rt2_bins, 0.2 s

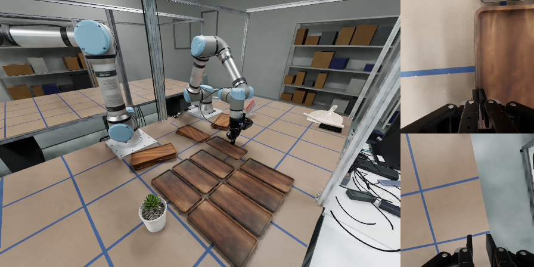R -126 -871 346, 0 0 -100, -98 19 0, 22. L 524 46 54, 0 0 -100, -4 -100 0, 6. Camera 958 -691 592, -61 62 -50, 72 70 0

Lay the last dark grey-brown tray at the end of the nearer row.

0 128 128 128 128 128 128 190 128 127 128 128 128 129 255
